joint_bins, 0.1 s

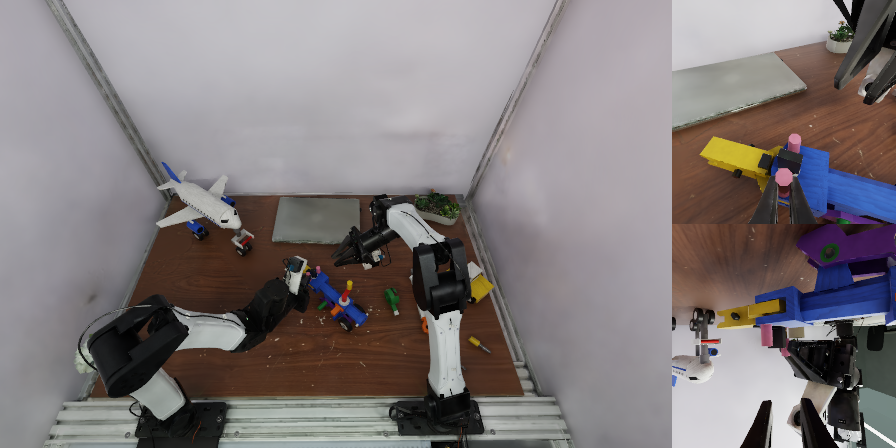R joints 13 126 104 -74 -62 85, 363 -67 146, -25 84 -49, -96 -27 2, 21. L joints -48 96 33 40 -17 -8, 327 22 106, 82 -46 -35, -48 -88 2, 10. Camera -120 -53 896, 63 -1 -78, -1 -100 1

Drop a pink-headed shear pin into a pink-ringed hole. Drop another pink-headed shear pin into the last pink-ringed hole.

128 128 128 128 128 128 57 128 128 129 127 128 128 0
